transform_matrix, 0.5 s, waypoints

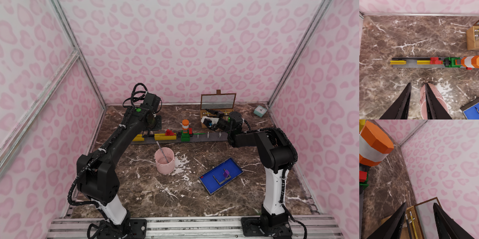R 519 -90 146, 70 71 -10, 47 -34 81, 55. L 404 188 207, 50 1 -87, 2 -100 0, 29. Camera -117 58 883, 63 0 -77, -1 -100 -1
right matrix: -0.542 0.471 0.696 0.519 0.616 -0.341 0.710 -0.090 0.572 0.814 -0.105 0.146; gripper: 0.055
left matrix: 0.867 0.023 0.497 0.404 0.019 -1.000 0.013 0.188 0.497 -0.002 -0.868 0.207; gripper: 0.029

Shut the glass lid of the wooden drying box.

right matrix: 0.164 0.426 0.890 0.612 0.382 -0.859 0.340 -0.162 0.909 0.284 -0.304 0.209; gripper: 0.056
left matrix: 0.868 0.022 0.497 0.404 0.019 -1.000 0.012 0.189 0.497 -0.001 -0.868 0.208; gripper: 0.028
